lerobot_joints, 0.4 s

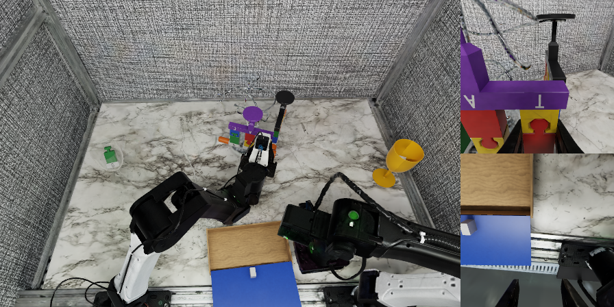R joints 68 68 62 -83 -1 62, 66 -142 157, 0 1 -100, 10 -100 -1, 42. L joints -51 122 61 59 -33 -1, 413 -66 151, 95 -32 -4, -32 -95 0, 30. Camera -92 49 844, 57 -1 -82, -2 -100 0
{"right_j1.pos": 67.5, "right_j2.pos": 68.0, "right_j3.pos": 62.0, "right_j4.pos": -83.0, "right_j5.pos": -0.5, "right_j6.pos": 61.7, "right_grip.pos": 44, "left_j1.pos": -51.0, "left_j2.pos": 122.0, "left_j3.pos": 61.1, "left_j4.pos": 58.8, "left_j5.pos": -33.0, "left_j6.pos": -1.3, "left_grip.pos": 32}

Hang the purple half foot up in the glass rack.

{"right_j1.pos": 67.5, "right_j2.pos": 68.0, "right_j3.pos": 62.0, "right_j4.pos": -83.0, "right_j5.pos": -0.5, "right_j6.pos": 61.7, "right_grip.pos": 45, "left_j1.pos": -51.0, "left_j2.pos": 122.0, "left_j3.pos": 61.4, "left_j4.pos": 58.0, "left_j5.pos": -33.0, "left_j6.pos": -1.7, "left_grip.pos": 46}
